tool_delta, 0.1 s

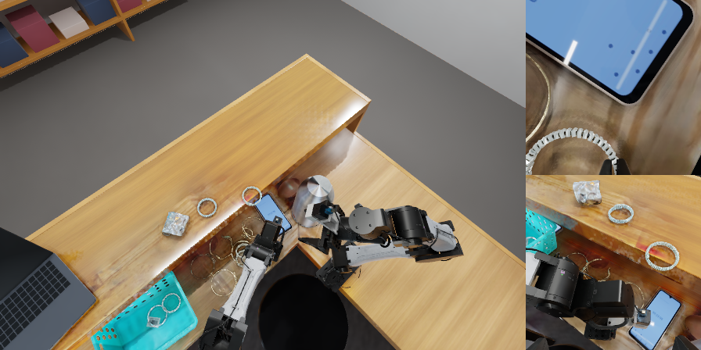R 115 706 208, -83 52 23, 27 1 96, 79. L 28 1056 237, 16 93 35, 91 0 -41, 5. Camera 1092, 0 89 45, 100 0 0

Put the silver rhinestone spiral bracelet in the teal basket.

R500500500500500500501 L509500477500503500495
